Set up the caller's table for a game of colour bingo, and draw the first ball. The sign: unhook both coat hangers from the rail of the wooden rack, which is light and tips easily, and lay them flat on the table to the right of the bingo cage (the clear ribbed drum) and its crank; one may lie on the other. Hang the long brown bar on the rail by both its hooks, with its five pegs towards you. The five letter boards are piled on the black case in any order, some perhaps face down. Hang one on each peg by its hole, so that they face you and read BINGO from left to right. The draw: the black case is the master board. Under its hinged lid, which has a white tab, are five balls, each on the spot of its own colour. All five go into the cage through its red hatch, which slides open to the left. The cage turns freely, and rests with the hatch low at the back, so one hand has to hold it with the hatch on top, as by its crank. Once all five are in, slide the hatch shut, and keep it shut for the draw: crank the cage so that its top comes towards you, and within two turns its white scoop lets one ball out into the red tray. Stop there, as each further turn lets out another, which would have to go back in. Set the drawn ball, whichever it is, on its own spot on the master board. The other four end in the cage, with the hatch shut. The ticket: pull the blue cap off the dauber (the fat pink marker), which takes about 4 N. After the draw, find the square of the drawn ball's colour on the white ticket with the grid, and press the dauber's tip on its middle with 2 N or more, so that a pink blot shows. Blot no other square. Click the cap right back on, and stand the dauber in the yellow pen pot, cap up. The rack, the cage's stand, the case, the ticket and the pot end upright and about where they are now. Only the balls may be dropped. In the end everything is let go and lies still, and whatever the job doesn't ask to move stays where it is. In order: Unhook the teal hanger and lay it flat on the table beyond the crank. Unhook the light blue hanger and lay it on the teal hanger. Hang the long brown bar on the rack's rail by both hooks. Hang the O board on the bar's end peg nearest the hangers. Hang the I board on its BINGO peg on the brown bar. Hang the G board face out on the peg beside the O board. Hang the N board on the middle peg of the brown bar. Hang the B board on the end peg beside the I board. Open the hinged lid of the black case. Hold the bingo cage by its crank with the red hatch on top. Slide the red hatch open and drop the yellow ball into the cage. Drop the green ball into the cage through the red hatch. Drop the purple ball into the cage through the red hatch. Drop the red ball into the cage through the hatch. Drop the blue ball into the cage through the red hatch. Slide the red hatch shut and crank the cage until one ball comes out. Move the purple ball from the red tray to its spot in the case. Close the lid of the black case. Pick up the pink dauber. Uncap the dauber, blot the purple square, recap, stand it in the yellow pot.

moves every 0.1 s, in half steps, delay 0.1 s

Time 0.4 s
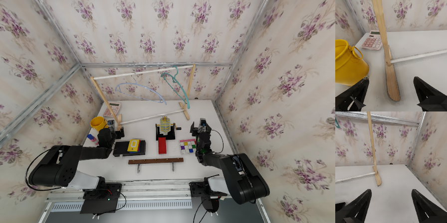C550 R557661359518511598598493482082 L399680361485542590599509512092

R443430492486520439492
R449436495486520437488
R452430498488518438492
R456426502492516439491
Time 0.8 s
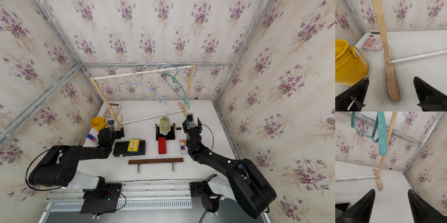C550 R542648359521507598593467482067 L399680361485542590599509512092

R456426508494514441495
R456434513495512439495
R455438518495510439500
R458436520496508441500
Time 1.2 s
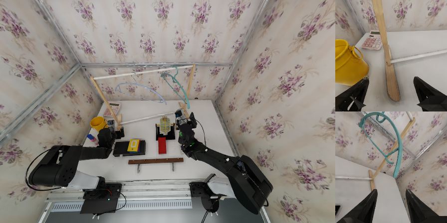C550 R533636361526501597577439481058 L399680361485542590599509512092

R459428522499506443500
R459424525502504446500
R459424527503502445500
R458428529503502445494
